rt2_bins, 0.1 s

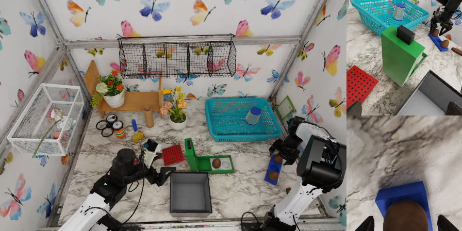R 303 -446 36, -1 1 -100, -73 -68 0, 65. L 214 91 203, 46 -81 -36, -78 -56 28, 91. Camera -132 63 886, 65 -1 -76, -2 -100 -1

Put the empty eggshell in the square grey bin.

0 128 128 128 128 128 128 75 128 128 128 128 128 128 1
